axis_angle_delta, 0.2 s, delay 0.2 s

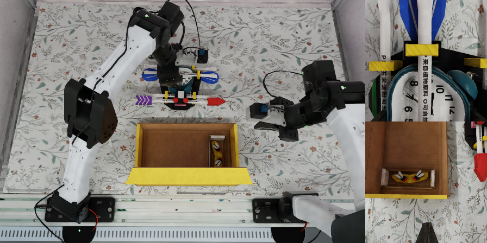R 208 -194 175, 0 60 -80, 100 0 0, 0. L 397 18 100, -6 -35 -94, -100 1 6, 72. Camera -6 11 867, 31 -1 -95, 1 -100 1

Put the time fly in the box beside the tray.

right position: 0.4 -0.4 -0.5; rotation: -0.97 -0.23 -0.11 2.0
left position: -6.6 -0.7 5.9; rotation: -0.67 -0.73 -0.12 5.1; gripper: 6.1
